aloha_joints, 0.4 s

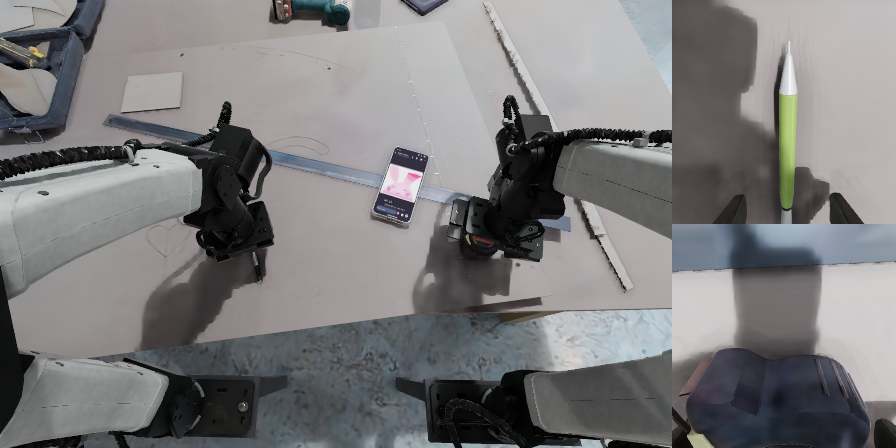R joints -2 96 51 -47 0 14, 256 -239 25, -3 1 -100, -29 -96 0, 94. L joints -15 94 48 -43 0 -35, 248 163 19, 1 -1 -100, 34 -94 1, 45. Camera 56 0 564, 40 2 -92, 2 -100 -2
[-0.261, 1.646, 0.843, -0.754, 0.002, -0.610, 0.48, -0.039, 1.668, 0.894, -0.823, -0.008, 0.252, 1.00]

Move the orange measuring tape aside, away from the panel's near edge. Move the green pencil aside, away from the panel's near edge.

[-0.261, 1.663, 0.837, -0.750, 0.001, -0.609, 0.48, -0.039, 1.680, 0.899, -0.798, -0.009, 0.238, 1.00]
